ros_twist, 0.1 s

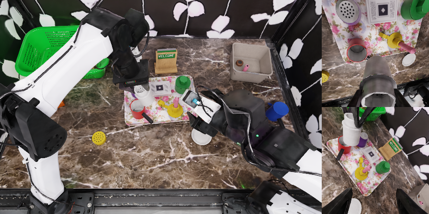R 261 -114 218, 71 44 -55, 70 -55 46, 65. L 331 57 191, -5 -24 -97, 4 -97 24, 42. Camera -3 -2 719, 45 -1 -89, 0 -100 1

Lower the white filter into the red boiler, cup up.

right_twist: {linear: {x: 0.000, y: 0.000, z: 0.000}, angular: {x: 0.00, y: 0.00, z: 0.00}}
right_gripper: {position: 0.066}
left_twist: {linear: {x: -0.002, y: 0.017, z: -0.033}, angular: {x: 0.23, y: -0.10, z: -0.07}}
left_gripper: {position: 0.030}
